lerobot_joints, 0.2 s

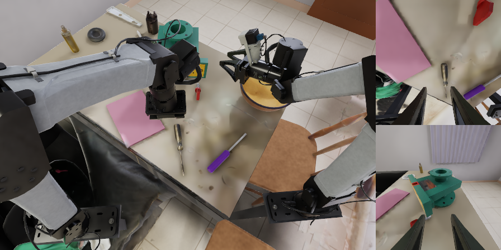R joints 8 106 46 43 -40 -10, 443 -137 150, 64 74 -21, 76 -65 0, 49. L joints -45 105 83 -61 -2 -43, 266 58 106, 11 -5 -99, -3 -100 5, 44. Camera -26 46 605, 46 -7 -89, -8 -100 4
{"right_j1.pos": 8.2, "right_j2.pos": 105.6, "right_j3.pos": 46.5, "right_j4.pos": 43.1, "right_j5.pos": -39.9, "right_j6.pos": -9.9, "right_grip.pos": 53, "left_j1.pos": -44.6, "left_j2.pos": 105.4, "left_j3.pos": 83.0, "left_j4.pos": -61.3, "left_j5.pos": -2.1, "left_j6.pos": -42.7, "left_grip.pos": 48}

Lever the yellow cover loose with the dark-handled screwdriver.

{"right_j1.pos": 8.2, "right_j2.pos": 105.6, "right_j3.pos": 46.5, "right_j4.pos": 43.0, "right_j5.pos": -39.9, "right_j6.pos": -9.9, "right_grip.pos": 54, "left_j1.pos": -47.2, "left_j2.pos": 112.4, "left_j3.pos": 89.7, "left_j4.pos": -67.1, "left_j5.pos": -0.1, "left_j6.pos": -49.3, "left_grip.pos": 50}
